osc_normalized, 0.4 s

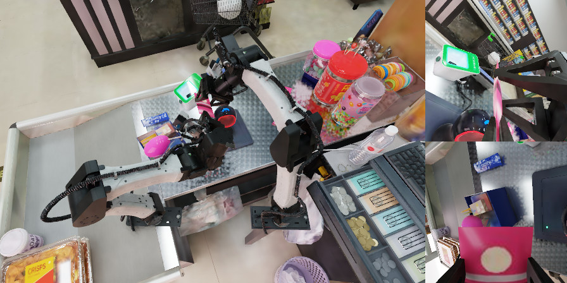R 336 46 255, 6 59 -81, 17 -80 -57, 58. L 278 45 256, 98 15 -12, 18 -56 81, 4. Camera -162 14 845, 50 1 -87, 1 -100 0

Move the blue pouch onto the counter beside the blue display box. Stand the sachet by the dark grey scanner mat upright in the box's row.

[0.002, 0.001, -0.002, 0.007, 0.004, -0.009, -0.58, 0.002, 0.006, 0.001, -0.006, -0.007, 0.006, 0.95]
